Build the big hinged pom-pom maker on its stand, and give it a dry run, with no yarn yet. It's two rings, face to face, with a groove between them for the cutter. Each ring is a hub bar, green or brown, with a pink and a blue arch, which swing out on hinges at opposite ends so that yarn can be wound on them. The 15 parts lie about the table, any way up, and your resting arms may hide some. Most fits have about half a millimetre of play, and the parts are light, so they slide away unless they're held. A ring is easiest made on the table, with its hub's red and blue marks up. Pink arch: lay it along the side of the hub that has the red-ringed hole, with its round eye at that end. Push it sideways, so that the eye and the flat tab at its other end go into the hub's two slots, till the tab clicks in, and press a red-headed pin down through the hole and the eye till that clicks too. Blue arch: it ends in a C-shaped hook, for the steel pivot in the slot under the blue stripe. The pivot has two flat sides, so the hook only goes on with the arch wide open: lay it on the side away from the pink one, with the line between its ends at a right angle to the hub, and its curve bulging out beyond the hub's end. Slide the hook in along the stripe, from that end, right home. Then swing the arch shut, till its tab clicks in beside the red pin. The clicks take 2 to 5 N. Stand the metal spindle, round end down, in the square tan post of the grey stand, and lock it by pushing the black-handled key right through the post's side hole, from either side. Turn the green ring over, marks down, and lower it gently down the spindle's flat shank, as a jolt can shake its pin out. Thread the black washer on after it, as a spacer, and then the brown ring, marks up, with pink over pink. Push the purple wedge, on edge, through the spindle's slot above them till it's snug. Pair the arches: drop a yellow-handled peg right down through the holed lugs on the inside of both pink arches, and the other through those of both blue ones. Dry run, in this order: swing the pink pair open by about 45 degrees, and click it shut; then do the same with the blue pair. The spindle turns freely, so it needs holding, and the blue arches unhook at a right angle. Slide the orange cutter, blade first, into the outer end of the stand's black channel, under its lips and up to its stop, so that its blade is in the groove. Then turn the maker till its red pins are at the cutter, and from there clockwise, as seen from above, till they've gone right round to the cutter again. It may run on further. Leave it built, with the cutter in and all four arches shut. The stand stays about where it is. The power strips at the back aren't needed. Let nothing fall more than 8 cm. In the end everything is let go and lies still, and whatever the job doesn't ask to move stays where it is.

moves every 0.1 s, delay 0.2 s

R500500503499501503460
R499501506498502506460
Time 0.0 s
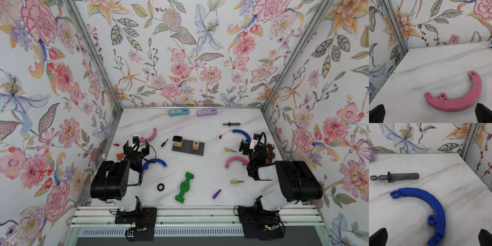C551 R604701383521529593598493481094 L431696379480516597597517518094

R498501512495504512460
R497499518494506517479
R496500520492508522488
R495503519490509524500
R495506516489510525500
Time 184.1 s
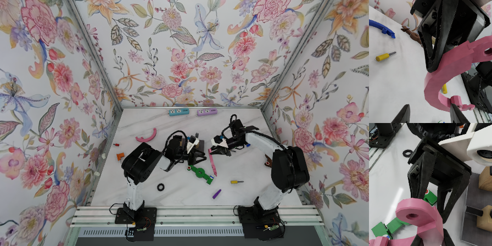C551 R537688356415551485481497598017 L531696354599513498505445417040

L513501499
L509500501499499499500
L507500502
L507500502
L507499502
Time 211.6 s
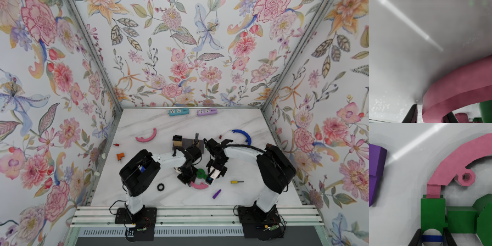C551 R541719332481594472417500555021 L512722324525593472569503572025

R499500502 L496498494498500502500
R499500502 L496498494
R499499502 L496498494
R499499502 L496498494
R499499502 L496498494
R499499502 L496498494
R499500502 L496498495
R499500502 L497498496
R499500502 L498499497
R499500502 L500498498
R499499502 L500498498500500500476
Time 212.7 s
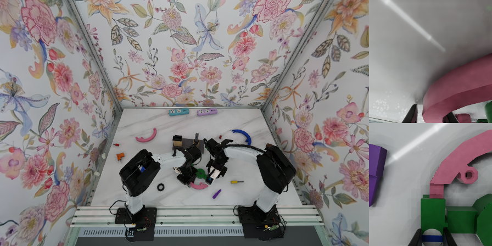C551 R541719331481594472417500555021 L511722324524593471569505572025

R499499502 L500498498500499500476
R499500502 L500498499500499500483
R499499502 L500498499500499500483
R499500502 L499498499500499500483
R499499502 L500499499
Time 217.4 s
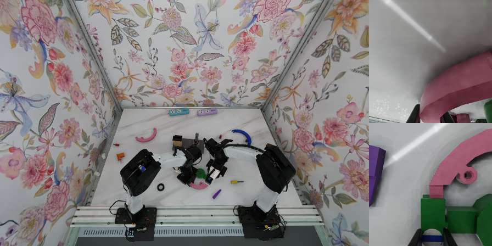C551 R541719332481594472417500556022 L511722324523593471569505572018

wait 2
L501500500
L502500502
L503500504
L503499505
L504499506
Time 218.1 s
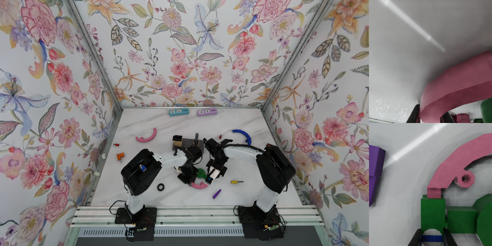C551 R541719332481594472417500556022 L512722325523593471570505571018

L503499506501500499490
L503499506502499499490
L503499507503498498490
R498499497499500501490 L504500508504498498490
R496498495497500502490 L504500509504498497490
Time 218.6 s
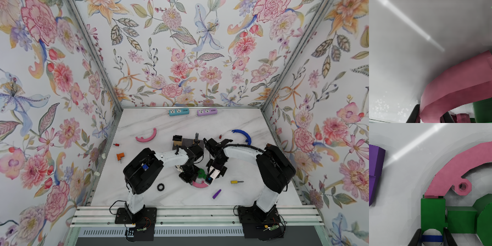C551 R541719332481594472417500556022 L513722326523593471571504571018

R496498495497500502490 L504500509504498497490
R497498496497501502490 L503500509504498497490
R497498496497501502490 L504500508504498498490
R497498496497501502490 L504500508504498498490
R497498495497501502490 L504500508504498498490
R496498495497500502490 L503499509504498497490
R497498496497500502490 L503499509504498497490
R497498496497501502490 L504499508503498497490
R497498496498501502490 L504499507503498497490
R498499496 L503499504502499498490
R499499498499501501490 L501499502501500499490
R500499499500500500490 L499500500500500500490
R500500501 L497499498499501501490
L497499498
L497499498
L498499499
L498499499
L498499500
L498499500
L498499499
L498499499
L498499499
L498499499
L498499499
L498499499
L498499499
R500500499501500500538 L498499499499500501539
R500500499501500500538 L498499499499500501539
R501500500501500500530 L498500498499500501530
R501499500 L497501497
L496502496
L496502496498499502500
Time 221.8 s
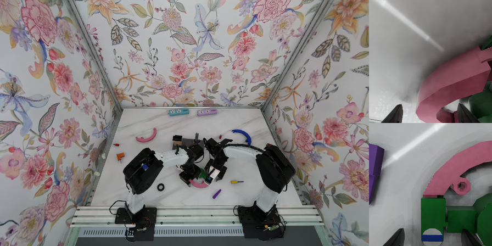C551 R541719332482594472417501556058 L514721326524593472571503570056

L496502496498499502500
L496502497498499502500
L496502496498499502500
L496502496498499502500
L496502496498499502500
L496502497498499502500
L496502497498499502500
L496502496498499502500
L496502496
L497502497
L496502497
L496502497
L497502497
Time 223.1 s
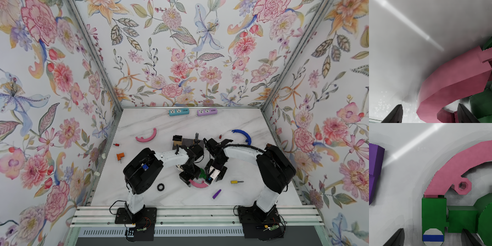C551 R541719332482594473417500556058 L514721326524593472572503570056

L497502497
L497502497
L496493498
L494476500
L493467502
L494472502
L493481500
L492491497
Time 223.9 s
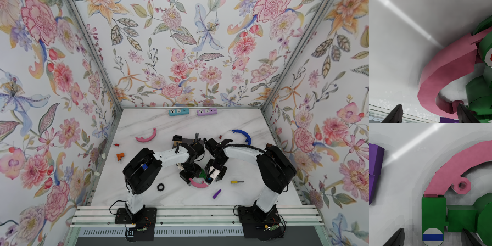C551 R541719332481594473417500556058 L514716327523593471572504570056

L494495497
L496495499
L496495500
L497495500
L497495500
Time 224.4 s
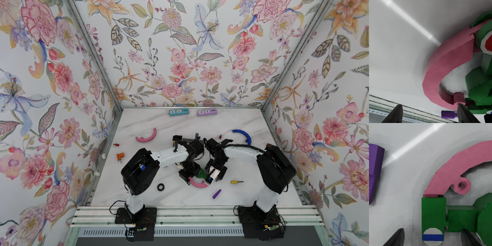C551 R541719332481594473417500556058 L513714327522593470572506570056

L497495500
L497495500
L497495500
L497495500
L497495500
L497495500
L497496500
L498499499
L498501499
L499502499
L499502499
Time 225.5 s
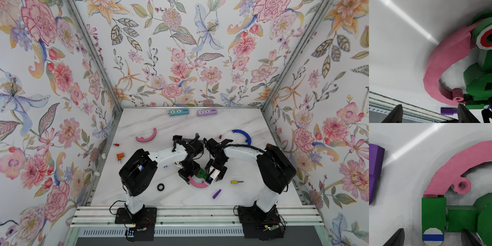C551 R541719332482594473417500556058 L513712327523593471571505570056

L499502499
L499502499
L499502499
L499502499
L499502499
L499502499
R500491502 L499502499
R502474504 L499502499
R502465505 L499502499
R501471505
R503485501
R505497498
R503500499
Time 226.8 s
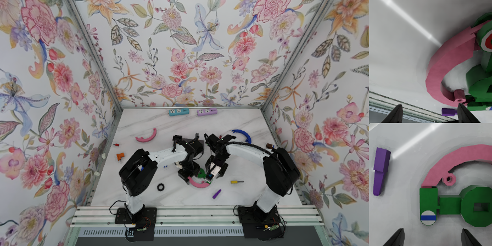C551 R540711334480595474418498557058 L512713327523593470571505570056

hold
R500501502
R500501503
R500501503
R500501503
R500501503
R500501503
R500501502
R499501502
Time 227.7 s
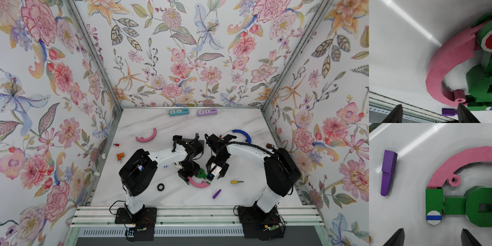C551 R542710332482594473418500557058 L512713327522593470571505570056

hold
hold
L493499504502499503480
L485498508503498505480
L472496515506497510489
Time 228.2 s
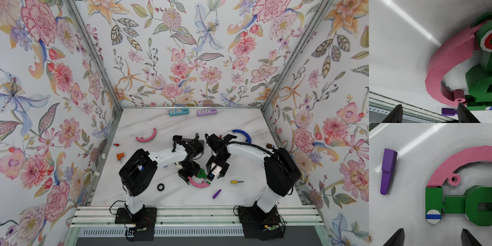C551 R542710333481594473417500556058 L512713327523593470571505570052

L461494520508496514500
L458492520509496515500
L455491521510497516500
L454491521511498517500
L451491522511498518500
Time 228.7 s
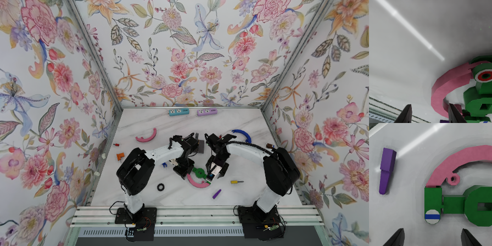C551 R541710333482594473417500556058 L503712333515596476565508575037

L463492515508500514500
L462493515508500514500
L459493517508500514500
L453492521509499516500
L462492516507499513500
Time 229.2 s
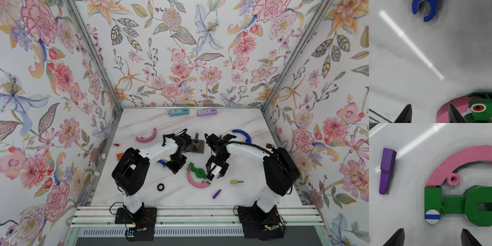C551 R541710333482594473417500556058 L490711340501599485560511579037

L462492515508500513500
L460492516508500514500
L453492520509499516500
L463492516507500513500
L462492516507501514500
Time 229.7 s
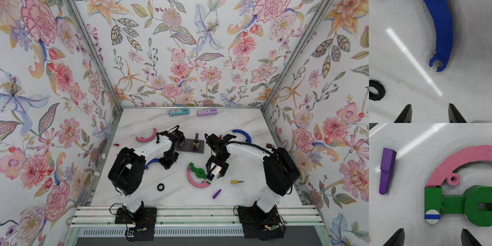C551 R541710333482594473417500556058 L479710346491599492556512582037

L460492517508501515500
L453492521509499516500
L463492517508500513500
L464491519509500513500
L462491522510501514500
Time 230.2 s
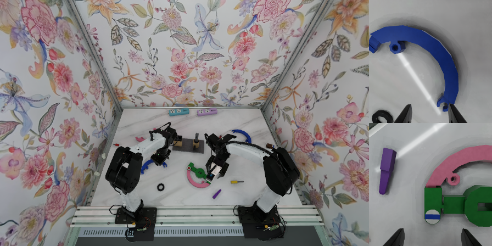C551 R541710333482594473417500556058 L463710352477597497549514586037

L455491525510500516500
L464490520509500514500
L464491521509501514500
L462492522509500515500
L454492525509499517500
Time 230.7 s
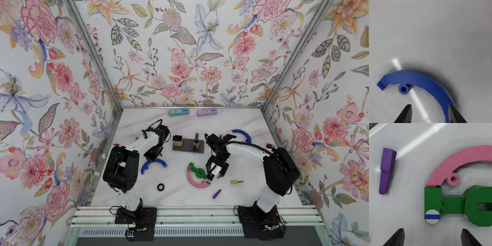C551 R541710333482594473417500556058 L451709359466594504545513588037

L463492520508500515500
L464494521507500516500
L462496521507500517500
L454496525508498518500
L463496519506499515500
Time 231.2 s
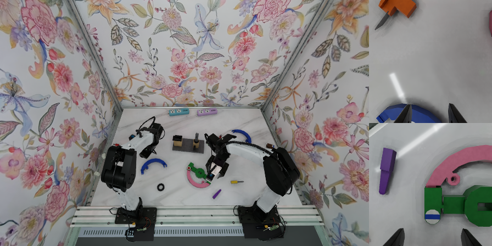C551 R541710333482594473417500556058 L439708365455589510541510591037

L464496520507499516500
L463496522507499518500
L455497525508498520500
L464496520506498517500
L464495520507498517500
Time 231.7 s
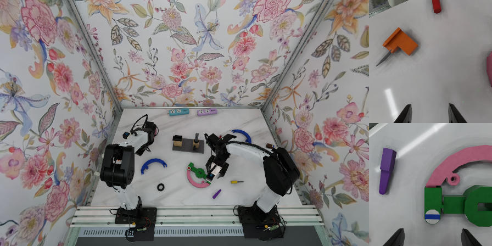C551 R541710333482594473417500556058 L426708371443581515535508593037

L462493523509498519500
L457495524509497520500
L452495524510495522500
L455493525510495523500
L461491524510496522500
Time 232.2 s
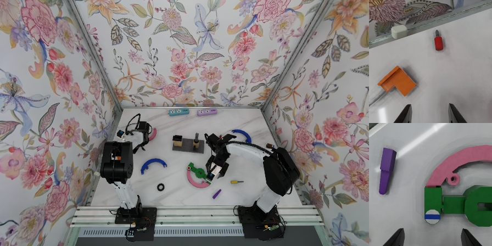C551 R541710333482594473417500556058 L412710377431570518530506595037

L466493521510496520500
L472494517509497518500
L476494514508497516500
L480494512506497514500
L482493511506496512500
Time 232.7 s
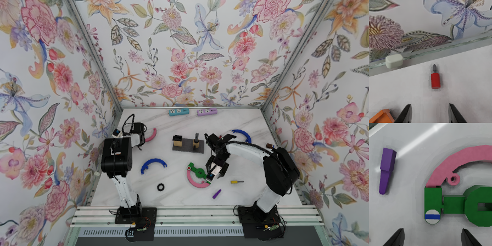C551 R541710333482594473417500556058 L400712383420556521526502597037

L486493508505497510500
L489495505504497509500
L490496504503497508500
L490500503502497507500
L489502502501497507500
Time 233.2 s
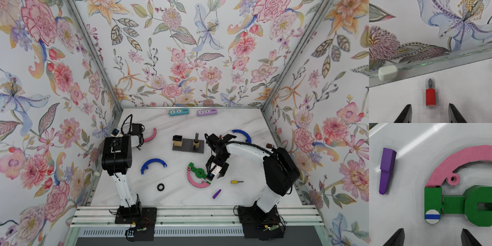C551 R541710333482594473417500556058 L396712386416549523525499597037

L491500501501497506500
L493498500501497506500
L495496500501497506500
L496495500501497506500
L496496499500497505500
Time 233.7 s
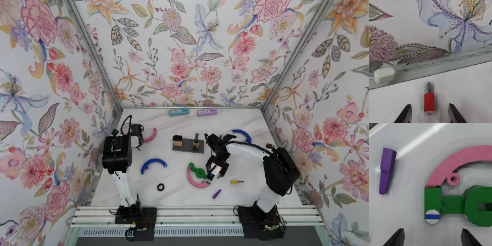C551 R541710333482594473417500556058 L394714387415548523525498597037

L496496499500498505500
L496496499500498505500
L496496499500498505500
L496496499501497505500
L496496500501497505500
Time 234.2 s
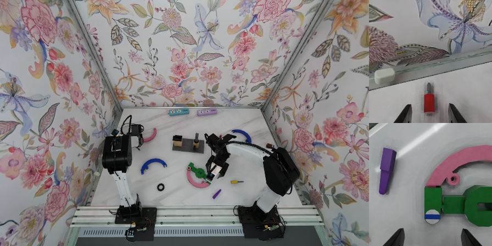C551 R541710333482594473417500556058 L394714387415547523525498597037

L497497499501498504500
L497498500500498504500
L497497500500498503500
L498497500500498503500
L498497500500498503500
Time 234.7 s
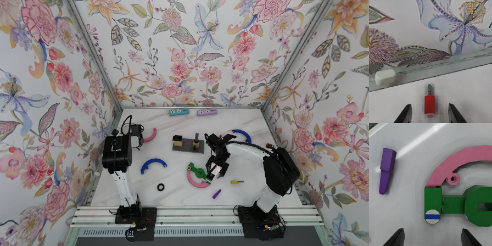C551 R541710333482594473417500556058 L394714387414546522524498597037

L498497500500498503500
L498497500500498503500
L498497500500498503500
L498497500501498503500
L499497501
L499497502
L500497503
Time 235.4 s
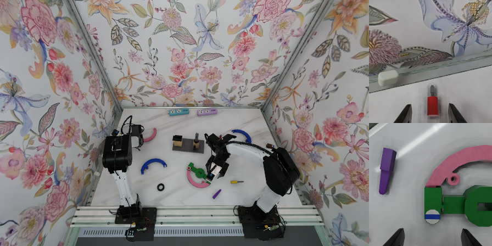C551 R541710333482594473417500556058 L393714386413545521523500597037

L500497504
L500498504
L498504505502500500493
L496509505502500500493
L496508505
L494507505
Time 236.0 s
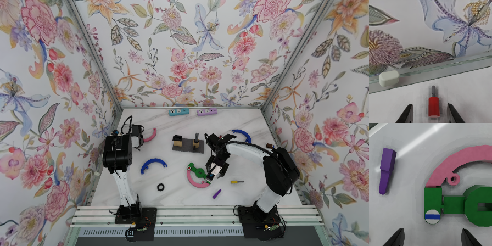C551 R541710333482594473417500556058 L393714386412544520522500597034

L494505506
L495506506
L495508506
L496507506
L497505505
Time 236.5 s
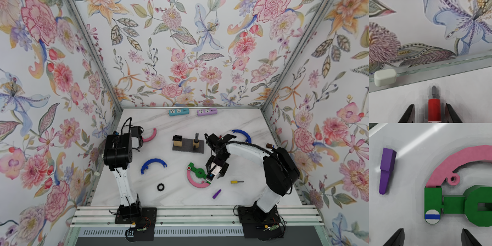C551 R541710333482594473417500556058 L391719387412543519521500598030

L497504505
L497505505
L498504505
L499504504
L500502504
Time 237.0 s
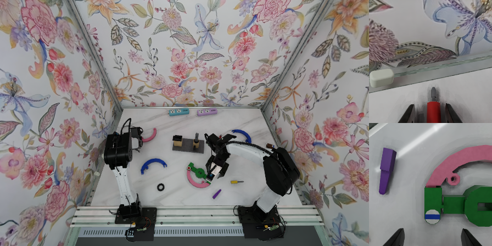C551 R541710333482594473417500556058 L390721387412543519521500598030

L500501505
L500501504
L500501504
L500501504
L500501504
L500502504
L500501504
L501502504
L501502503
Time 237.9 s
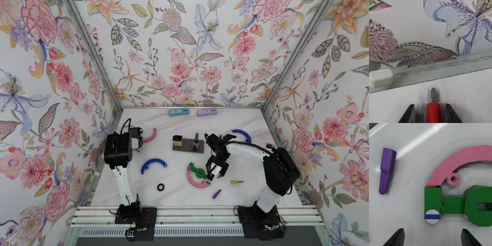C551 R541710333482594473417500556058 L390721387411542519521500598030

L501502503
L501502503
L501502503
L501502503
L501502503
L501502502
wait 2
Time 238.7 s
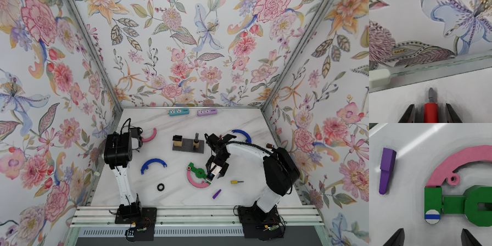C551 R541710333482594473417500556058 L390721388412543520522499598030

hold
L500500500500500500470
L500500500500500500470
L500500500500500500488
L500500500500500500488
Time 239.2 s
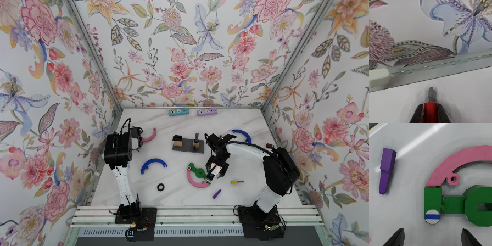C551 R541710333482594473417500556058 L390721388412543521522499598013

L500500500500500500488
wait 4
L500493500
L500486500
L505474498499501498490
L510462496498501496490
L524460493498502492490
L536464491498502488490
L540476489497503487490
L545487485494503485490
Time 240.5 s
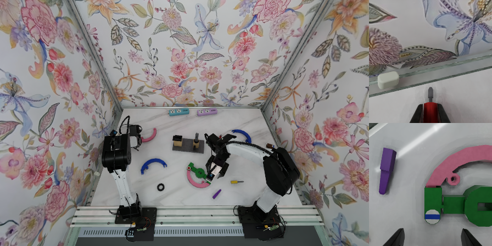C551 R541710333482594473417500556058 L392714386414548519523501597013

L545492480492502484490
L546490479493501483490
L548487479494501482490
L549485478494501482490
L548485477494501482490
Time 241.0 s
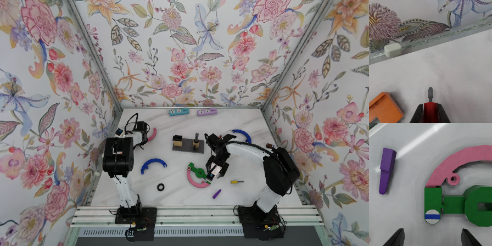C551 R541710333482594473417500556058 L406712383424562519528505596013

L548486476493501482490
L548486475493501482490
L548486475493501482490
L549485475493501482490
L549485475493501482490
